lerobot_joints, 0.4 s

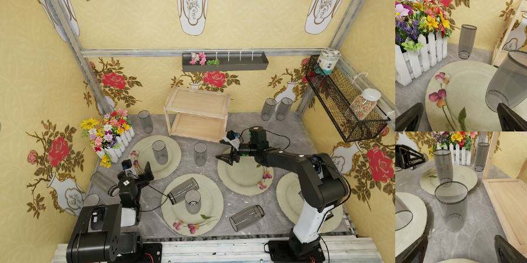R joints 19 105 58 15 -50 -27, 391 -44 131, 28 90 -35, 96 -29 1, 83. L joints 3 78 4 61 -2 -10, 327 331 104, 97 10 -22, 13 -98 14, 91. Camera -125 61 887, 64 0 -77, -2 -100 -1
{"right_j1.pos": 18.5, "right_j2.pos": 105.0, "right_j3.pos": 57.8, "right_j4.pos": 14.8, "right_j5.pos": -50.2, "right_j6.pos": -27.1, "right_grip.pos": 91, "left_j1.pos": 3.0, "left_j2.pos": 77.8, "left_j3.pos": 4.4, "left_j4.pos": 60.8, "left_j5.pos": -2.1, "left_j6.pos": -9.6, "left_grip.pos": 100}

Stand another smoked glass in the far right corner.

{"right_j1.pos": 20.6, "right_j2.pos": 106.8, "right_j3.pos": 57.9, "right_j4.pos": 15.6, "right_j5.pos": -50.3, "right_j6.pos": -26.2, "right_grip.pos": 92, "left_j1.pos": 3.0, "left_j2.pos": 77.8, "left_j3.pos": 4.4, "left_j4.pos": 60.8, "left_j5.pos": -2.1, "left_j6.pos": -9.6, "left_grip.pos": 100}
